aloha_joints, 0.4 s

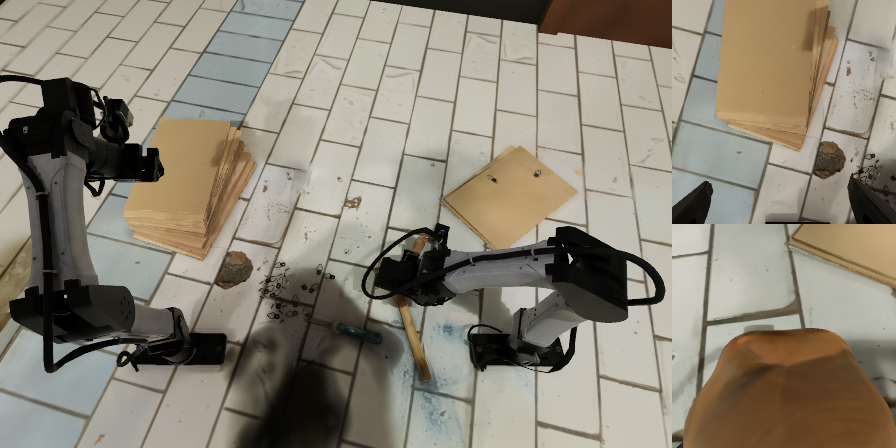R joints 71 91 47 -44 46 91, 197 -184 76, 68 -22 -70, -34 -94 -4, 70. L joints 13 78 99 -84 6 11, 278 425 317, 46 0 -89, 1 -100 1, 92. Camera -199 27 932, 50 0 -86, 0 -100 0
[0.221, 1.367, 1.723, -1.471, 0.109, 0.188, 1.00, 1.238, 1.594, 0.820, -0.774, 0.807, 1.591, 0.76]

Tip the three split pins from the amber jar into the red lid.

[0.221, 1.367, 1.723, -1.471, 0.109, 0.188, 1.00, 1.302, 1.693, 0.808, -0.830, 0.931, 1.730, 0.71]
